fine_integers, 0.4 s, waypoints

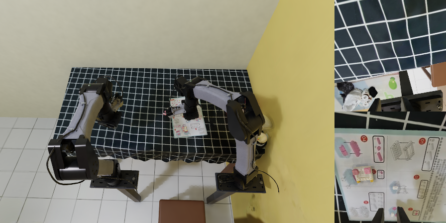R 298 -55 59, 0 0 -100, 99 17 0, 16. L 201 293 137, -1 0 -100, -25 -97 0, 25. Camera -174 30 879, 52 2 -85, 3 -100 -1
29834,-5518,5944,20239,23982,-2,1642,20082,29301,13703,-31128,4025,154,2540

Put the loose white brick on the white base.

30314,-5776,4267,20126,24090,-214,1756,20082,29300,13703,-31128,4025,154,2620
